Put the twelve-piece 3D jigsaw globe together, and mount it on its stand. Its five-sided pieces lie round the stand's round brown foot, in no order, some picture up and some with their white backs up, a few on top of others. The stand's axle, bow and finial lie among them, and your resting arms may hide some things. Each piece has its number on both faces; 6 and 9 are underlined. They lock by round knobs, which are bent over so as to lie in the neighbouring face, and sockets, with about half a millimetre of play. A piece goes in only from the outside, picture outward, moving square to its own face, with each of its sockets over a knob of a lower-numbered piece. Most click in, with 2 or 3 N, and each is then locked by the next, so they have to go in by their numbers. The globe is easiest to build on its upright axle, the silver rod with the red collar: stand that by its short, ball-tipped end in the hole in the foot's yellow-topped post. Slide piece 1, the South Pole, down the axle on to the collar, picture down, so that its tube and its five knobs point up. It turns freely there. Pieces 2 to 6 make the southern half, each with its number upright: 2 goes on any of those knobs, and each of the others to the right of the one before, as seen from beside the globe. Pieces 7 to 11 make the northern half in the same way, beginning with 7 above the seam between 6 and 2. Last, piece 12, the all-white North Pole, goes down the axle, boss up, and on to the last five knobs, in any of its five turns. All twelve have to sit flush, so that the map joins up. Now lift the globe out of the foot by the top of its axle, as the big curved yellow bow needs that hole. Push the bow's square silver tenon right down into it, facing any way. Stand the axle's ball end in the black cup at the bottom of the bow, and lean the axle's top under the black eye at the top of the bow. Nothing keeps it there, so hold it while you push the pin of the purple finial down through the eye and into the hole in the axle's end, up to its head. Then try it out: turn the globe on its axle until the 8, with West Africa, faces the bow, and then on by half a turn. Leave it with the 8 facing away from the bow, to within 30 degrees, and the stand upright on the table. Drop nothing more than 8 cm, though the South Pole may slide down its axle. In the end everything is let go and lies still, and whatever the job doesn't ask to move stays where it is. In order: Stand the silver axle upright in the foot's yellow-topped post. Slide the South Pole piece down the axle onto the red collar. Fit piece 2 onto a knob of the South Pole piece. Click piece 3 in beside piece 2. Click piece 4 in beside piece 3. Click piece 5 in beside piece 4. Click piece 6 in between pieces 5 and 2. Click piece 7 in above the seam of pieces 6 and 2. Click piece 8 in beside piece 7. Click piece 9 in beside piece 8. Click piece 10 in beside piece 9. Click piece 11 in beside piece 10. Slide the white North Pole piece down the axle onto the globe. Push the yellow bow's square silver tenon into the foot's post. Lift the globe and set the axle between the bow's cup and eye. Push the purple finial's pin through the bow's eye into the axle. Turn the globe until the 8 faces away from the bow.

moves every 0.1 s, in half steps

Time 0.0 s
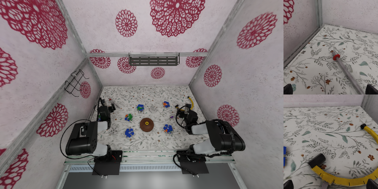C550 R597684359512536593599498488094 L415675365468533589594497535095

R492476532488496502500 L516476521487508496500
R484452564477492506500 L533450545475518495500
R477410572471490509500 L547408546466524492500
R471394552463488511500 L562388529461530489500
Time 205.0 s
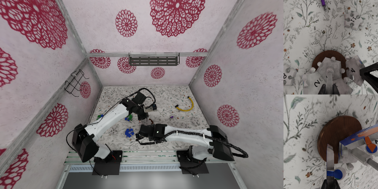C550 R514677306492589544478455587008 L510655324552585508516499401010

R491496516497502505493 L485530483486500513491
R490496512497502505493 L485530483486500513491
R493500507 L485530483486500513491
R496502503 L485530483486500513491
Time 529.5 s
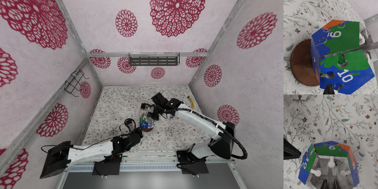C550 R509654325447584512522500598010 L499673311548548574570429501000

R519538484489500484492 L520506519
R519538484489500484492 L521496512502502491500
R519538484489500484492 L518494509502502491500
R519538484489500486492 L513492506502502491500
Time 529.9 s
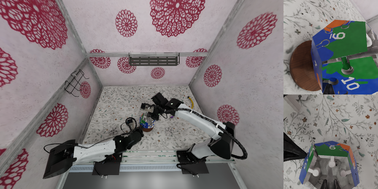C550 R509654325447584512522500598010 L500675313548548574570429501000

R519538484489500484492 L511492504503502493500
R519538484489500484492 L511492504501502494500
R519538484489500484492 L511492504501500494500
R519538484489500486492 L511492504501500494500
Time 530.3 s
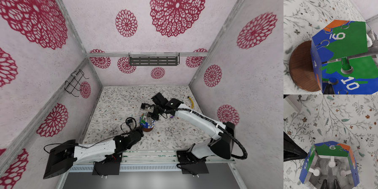C550 R509654325447584512522500598010 L500675313548548573570429500000

R519538484489500484492 L511492502501500494500
R519538484489500484492 L510490500501502494500
R519538484489500484492 L511488496501502494500
R519538484489500484492 L504488491
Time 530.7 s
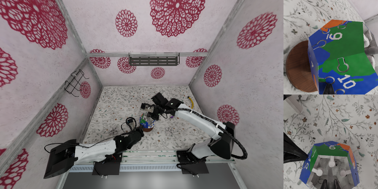C550 R509654325447584512522500598010 L501674313549547573569428500000

R519538484489500484492 L499486486
R519538484489500484492 L493484485
R519538484489500484492 L488488482
R519538484489500484492 L485494485
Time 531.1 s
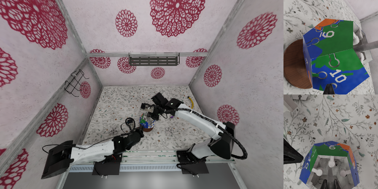C550 R509654325447584512522500598010 L501672312552544573567425498000

R519538484489500484492 L481498485499496504500
R519538484489500484492 L482500489499496506500
R519538484489500484492 L484502493499494504500
R519538484489500486492 L487504496499494504500
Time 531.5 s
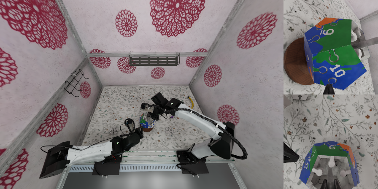C550 R509654325447584512522500598010 L500671310552545572567426498000

R519538484489500484492 L489504498499494504500
R519538484489500484492 L490502500501494504500
R519538484489500484492 L490502500
R519538484489500484492 L494500501
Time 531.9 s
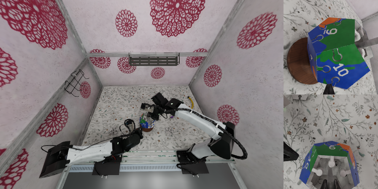C550 R509654325447584512522500598010 L499672310550546573568427499000

R519538484489500484492 L496498501
R519538484489500484492 L498496500
R519538484489500486492 L500496500
R519538484489500484492 L502494502
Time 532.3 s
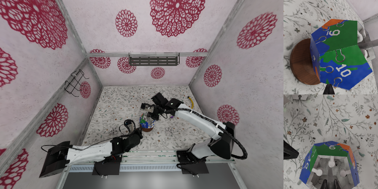C550 R509654325447584512522500598010 L499672310549546574569427500000

R519538484489500484492 L502494502
R519538484489500484492 L504496499
R519538484489500484492 L504496499
R519538484489500486492 L504496499
R519538484489500486492 L502496502
R519538484489500484492
R519538484489500484492
R519538484489500484492
R514528489492500489492
R509518492495500493492
R504508497497500496492
R498498500500500500492
R500500500500500500522
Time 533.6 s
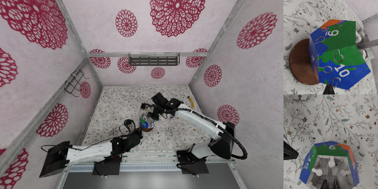C550 R509654325447584512522500598011 L499671310549546574568427500000

R500500500500500500522
R498500500500500500517
R491492508
R488488510507500505500
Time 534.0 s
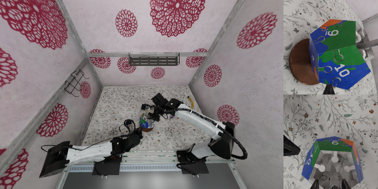C550 R510656324449586510522502598030 L499671310549546574568427500000

R488488510507500505500
R494482511507500505500
R501476514507502505500
R510466512505502505500
R516454509505502505500
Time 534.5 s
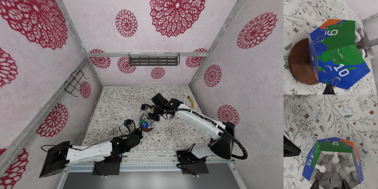C550 R510655324449586510522502598030 L499671310550546574568427499000

R523442506505500503500 L493490483
R531436502505500503500 L484480468498502500500
R541438511506504501500 L484474470499502504500
R548446519506508501500 L483482483500498510500
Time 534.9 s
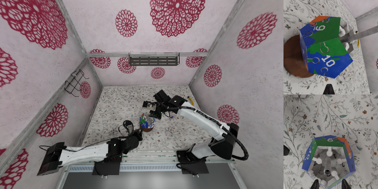C550 R513650325449585512524501597030 L500666306555543572565424496000

R561450533506516497500 L496480499502500522514
R572454546505520495500 L511470502506504529506
R572456546507522495500 L519462505508508533500
R576466545507522493500 L525458503509514537500
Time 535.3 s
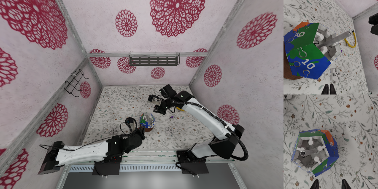C550 R521644332452586518535500594030 L503657306555544572568427492003

R581476542506524489500 L527464501510518541500
R581478540506524489500 L527462501510520541500
R585486541506524489500 L528462499510522541505
R587496539506526489500 L526466499508522543505
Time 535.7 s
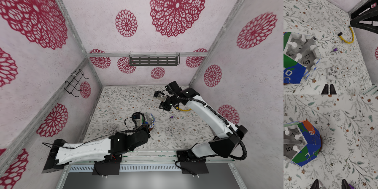C550 R534643340460588525549498587030 L512645306556547569576439480004

R584500535506524489500 L522470500508522541500
R587508528506524489500 L522478500508522543500
R590516524504524489500 L518486501508524543500
R588518522504524489500 L516494499508522541500
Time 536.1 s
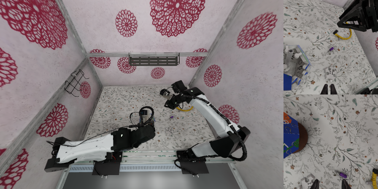C550 R547646345468590529561497579030 L518635306557551565581451468005

R558506518509514492500 L518504499510526543505
R530494511509506494500 L522512498513532546505
R513488506509500496500 L526528497513534548500
R509484506510498498500 L526536497515536548500
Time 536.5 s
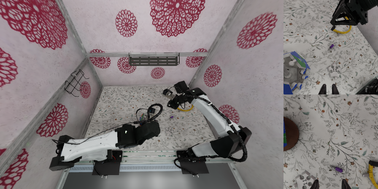C550 R552648346472591530565495576030 L524634306557556560582468453009

R507486505510498498500 L526546495515538546500
R507484505510498498500 L524550496516540544500
R507486503508498499500 L524552496516540542506
R504494501 L526554495516542540506
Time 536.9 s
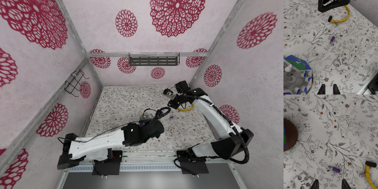C550 R552646346472590533564492576030 L528640305556563554575488435013

L528554495517542537505
L528554497516544534500
L530552496518544531500
L528556497518544529500
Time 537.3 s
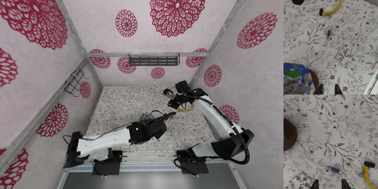C550 R552646346472590534564491576030 L532647304557568547560505420016

L526562495518544529505
L523566494516544530505
L519572494516546532505
L519576492516546532500
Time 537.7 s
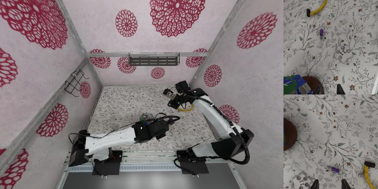C550 R552646346472590534564491576030 L536653303558571540540519410021

L517578493516546530500
L515578491515548528500
L513576492517548525500
L512576490517548525500
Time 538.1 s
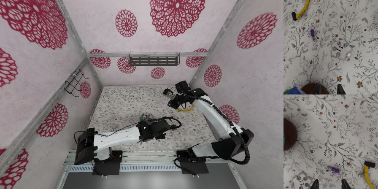C550 R552646346472590534564491576030 L539661302557575534515531406022

L512574490517550523500
L510574490515550524500
L506576489514550522500
L506576487514550522500
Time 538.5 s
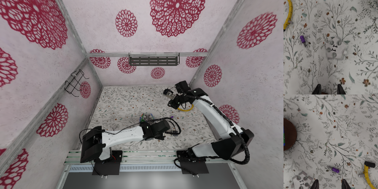C550 R552646346472590534564491576030 L541668301557577528492539408022

L505578485514550520500
L505578485514552518500
L508576488511540514500
L509570492506528511500
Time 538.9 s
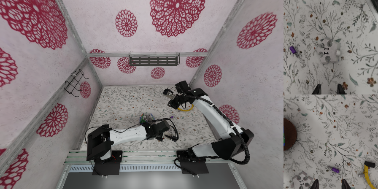C550 R552646346472590534564491576030 L543676300557579521468545416022

L511562494501518508500
L507554495499512506500
L503548495497508505500
L501542496497506505500
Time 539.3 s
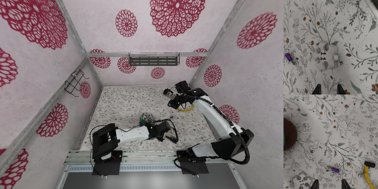C550 R552646346472590534564491576030 L546681300557580518460547421022

L501542496495504505500
L499544496495504505500
L501544496495504505500
L499536496495502505500
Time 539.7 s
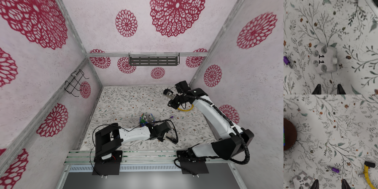C550 R552646346472590534564491576030 L547684300557580518458547422022

L497530496495502505500
L493524495494500503500
L495520495494500503500
L493520495494500503500
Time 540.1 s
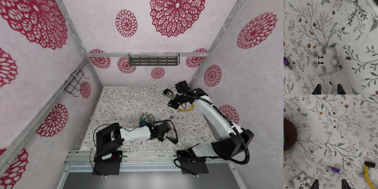C550 R552646346472590534564491576030 L547685300557580517457547423022

L493522495493500503500
L493522495494500503500
L491520498494498503500
L491514498
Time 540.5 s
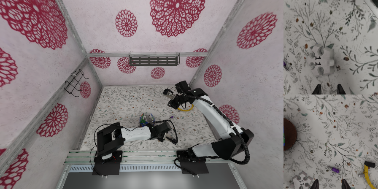C550 R552646346472590534564491576030 L547687300557581516457546422022

L493510497
L496506499
L498504500
hold
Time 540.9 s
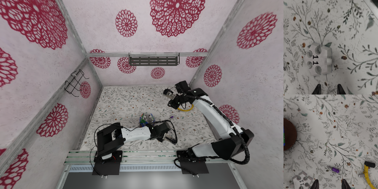C550 R552646346472590534564491576030 L546688300556581515457545422022

hold
hold
hold
L509510502
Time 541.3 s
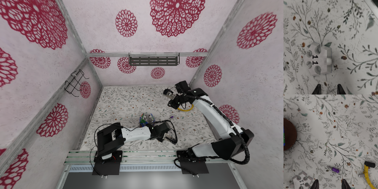C550 R552646346472590534564491576030 L546688300556581515457544421022

L517520505498502498500
L523526506
L525518505
L529500505500502492500
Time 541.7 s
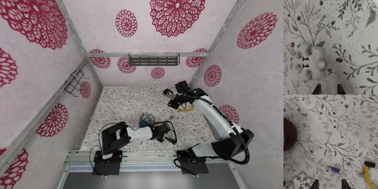C550 R552646346472590534564491576030 L547695300554583513456541420022

L531488504500502490500
L533486504502502489500
L533490504502502491500
L533492504503502493500
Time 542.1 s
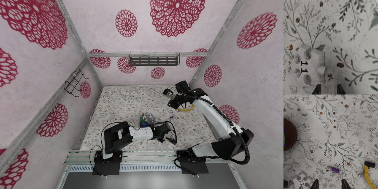C550 R552646346472590534564491576030 L549696300555583513456542420022

L533490502503502493500
L529484501503502493500
L524480500503502493500
L522478500503502493500
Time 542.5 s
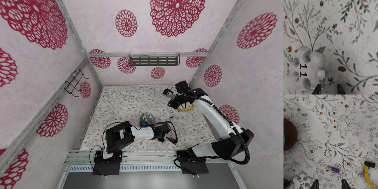C550 R552646346472590534564491576030 L550698301555583513456542420022

L520478500503502493500
L520478500503502493500
L516482501
L510488500
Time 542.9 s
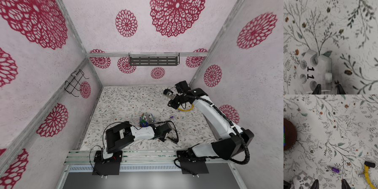C550 R552646346472590534564491576030 L552696301557581514457543421022

L504494499
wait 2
L504504497
L507508497
L512512498
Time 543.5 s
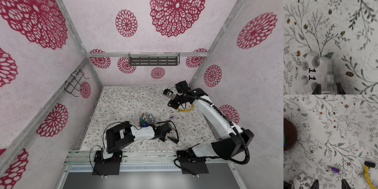C550 R552646346472590534564491576030 L553696301558581514457544421022

L512516498
L512516500
L511516502
L508510500
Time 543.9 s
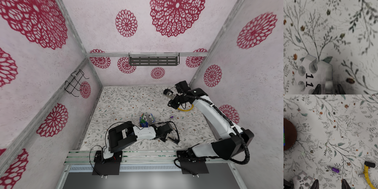C550 R552646346472590534564491576030 L554698301557581513457544421022

L506506501
L504502499
hold
hold
